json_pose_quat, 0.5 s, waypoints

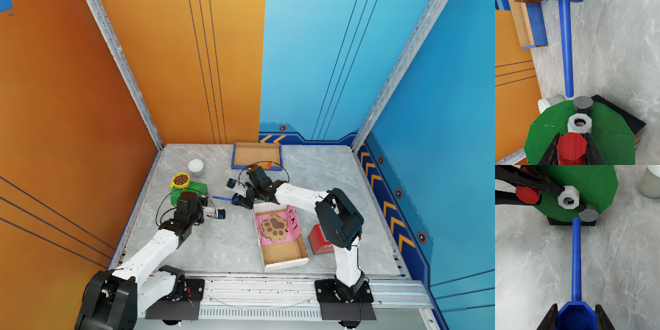R 331 103 93, 14 73 -66, 98 -19 0, 32. L 309 230 114, 78 -16 -60, -59 13 -80, 21. Camera -123 40 882, 64 1 -77, 1 -100 0
{"right": {"position": [0.331, 0.103, 0.093], "rotation": [0.262, -0.704, -0.579, -0.315], "gripper": 0.032}, "left": {"position": [0.309, 0.230, 0.114], "rotation": [0.283, -0.561, 0.696, -0.346], "gripper": 0.021}}

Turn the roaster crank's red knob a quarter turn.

{"right": {"position": [0.339, 0.123, 0.086], "rotation": [0.257, -0.705, -0.576, -0.324], "gripper": 0.000}, "left": {"position": [0.304, 0.234, 0.084], "rotation": [0.273, -0.578, 0.696, -0.327], "gripper": 0.000}}
